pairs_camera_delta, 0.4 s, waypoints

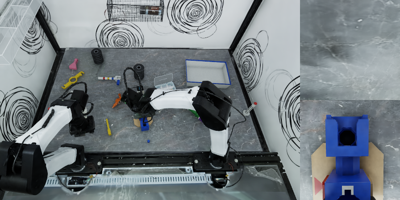R -38 62 912, -10 18 98, 98 -14 12, 40. L -288 150 844, 3 51 86, 96 -24 11, 34. Camera 860, 3 -53 -85

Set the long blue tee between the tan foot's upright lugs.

R: position x=+2 y=-2 z=+0 rotation rx=+0.4 ry=+0.5 rz=-0.4 grip=-12 | L: position x=+0 y=+2 z=-1 rotation rx=-0.4 ry=+0.0 rz=-0.1
